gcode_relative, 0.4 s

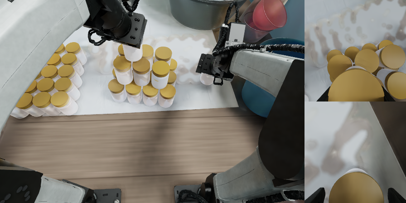R 430 -266 78, 54 -21 -82, -36 -93 0, 81. L 408 36 252, 53 -20 -82, -35 -94 0, 55. Camera 50 -3 550, 46 -4 -89, -4 -100 2

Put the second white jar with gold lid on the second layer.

T1 G91 G1 X1.5 Y-0.1 Z1.6 A-0.1 B-0.3 C0.1 S42.2
T2 G91 G1 X0.0 Y0.0 Z0.0 A0.0 B0.0 C0.0 S71.8
